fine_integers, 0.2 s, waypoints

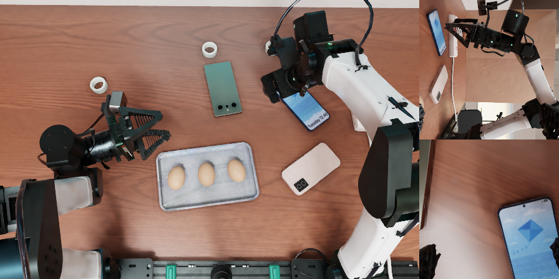R 450 -155 87, 30 15 -94, 43 -90 0, 95. L 295 131 186, 36 -93 -1, 2 0 100, 95. Camera 64 35 785, 32 -1 -95, 0 -100 1
45021,-15539,8726,-29483,-6690,-4992,9505,29493,13051,18555,15542,2994,2724,9539

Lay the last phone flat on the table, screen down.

43490,-19043,10098,-28921,-8066,-5279,9560,29497,13051,18542,15544,3006,2711,9560
